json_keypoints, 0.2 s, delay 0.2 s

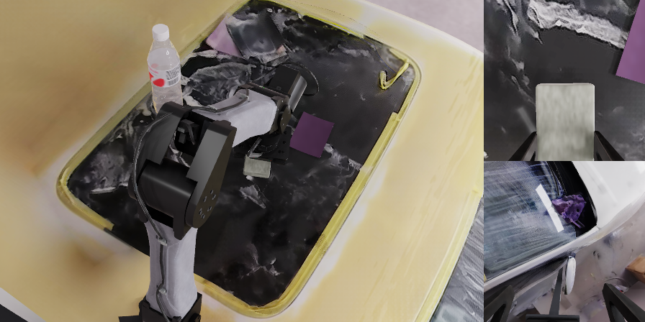R 276 -346 311, 47 2 -88, 3 -100 -1, 92. L 271 606 77, 10 40 -91, 89 -45 -10, 52. Camera 5 -6 886, 22 58 -78, 94 -35 0
{"right": {"points": [219.0, -348.9, 416.9, 274.1, -290.3, 311.7, 277.2, -402.3, 310.6]}, "left": {"points": [259.3, 557.5, 186.4, 303.0, 589.7, 73.5, 239.1, 622.0, 80.9]}}

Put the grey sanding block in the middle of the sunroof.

{"left": {"points": [274.4, 620.2, 200.6, 321.2, 649.8, 89.1, 265.5, 684.5, 94.4]}}
